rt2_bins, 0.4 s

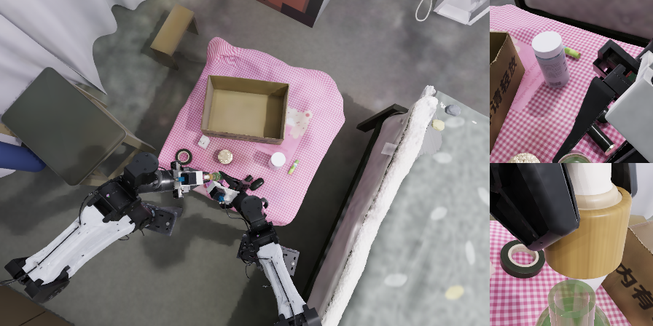R 204 5 140, 47 83 -31, 87 -38 31, 30. L 188 35 214, 38 -79 -47, -92 -37 -13, 19. Camera 154 -94 930, 15 4 -99, 29 -96 0

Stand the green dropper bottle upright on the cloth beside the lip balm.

0 125 84 117 137 136 143 255 140 132 92 172 152 157 255
